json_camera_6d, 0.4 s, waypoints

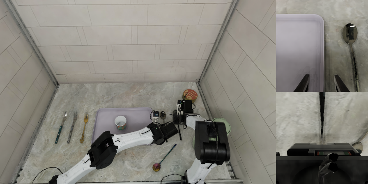R 260 174 985, -1 17 99, -100 1 -1, 24. L 98 217 925, -3 -6 100, 100 0 3, 42. Camera 889, 0 -65 -76
{"right": {"position": [0.260, 0.174, 0.985], "rotation": [0.011, 0.986, -0.165, -1.000, 0.009, -0.014], "gripper": 0.024}, "left": {"position": [0.098, 0.217, 0.925], "rotation": [0.004, -0.998, -0.064, 1.000, 0.002, 0.029], "gripper": 0.042}}

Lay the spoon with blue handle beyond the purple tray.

{"right": {"position": [0.258, 0.141, 0.950], "rotation": [0.011, 0.983, -0.182, -1.000, 0.009, -0.014], "gripper": 0.025}, "left": {"position": [0.118, 0.250, 0.826], "rotation": [0.282, -0.954, -0.101, 0.928, 0.298, -0.224], "gripper": 0.037}}
